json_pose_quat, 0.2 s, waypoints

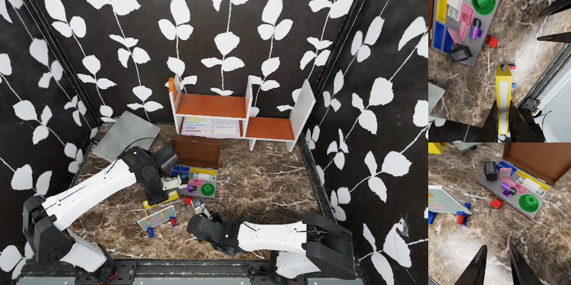R 170 -26 81, 63 35 -69, 52 -85 4, 36. L 206 115 170, 6 -6 -100, -93 -37 -3, 16. Camera -131 -64 882, 65 -1 -76, 0 -100 2
{"right": {"position": [0.170, -0.026, 0.081], "rotation": [0.088, -0.883, -0.256, -0.383], "gripper": 0.036}, "left": {"position": [0.206, 0.115, 0.170], "rotation": [0.009, 0.827, -0.561, 0.040], "gripper": 0.016}}

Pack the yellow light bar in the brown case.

{"right": {"position": [0.157, 0.002, 0.082], "rotation": [0.120, -0.857, -0.211, -0.454], "gripper": 0.035}, "left": {"position": [0.243, 0.091, 0.161], "rotation": [-0.003, 0.793, -0.607, 0.051], "gripper": 0.000}}
